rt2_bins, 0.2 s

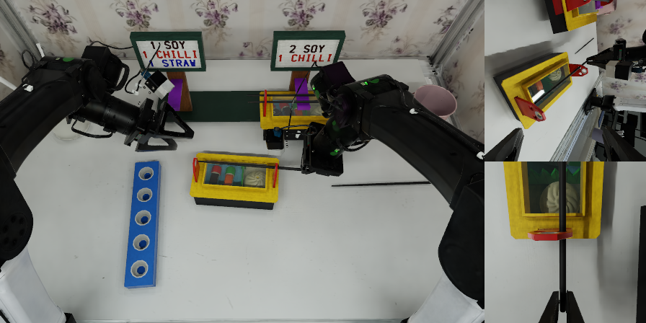R 342 -143 98, 3 27 -96, 100 -9 0, 6. L 370 118 166, -7 -83 -55, -22 -52 82, 80. Camera 8 -9 717, 49 0 -87, 0 -100 0

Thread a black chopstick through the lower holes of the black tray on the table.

0 127 131 128 128 128 129 255 128 128 128 128 128 128 10
